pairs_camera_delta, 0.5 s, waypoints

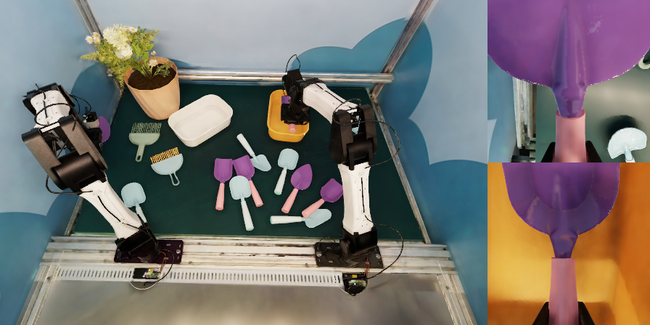R 191 -161 1015, 2 26 97, 100 6 -4, 22. L -495 -29 848, -2 55 83, 99 -9 8, 22. Camera 820, 2 -54 -84

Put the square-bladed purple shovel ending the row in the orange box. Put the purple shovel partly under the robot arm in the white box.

R: position x=-8 y=+19 z=+32 rotation rx=+1.0 ry=-1.2 rz=+0.2 grip=+14 | L: position x=+0 y=+0 z=+0 rotation rx=-0.3 ry=+0.2 rz=-0.3 grip=-13
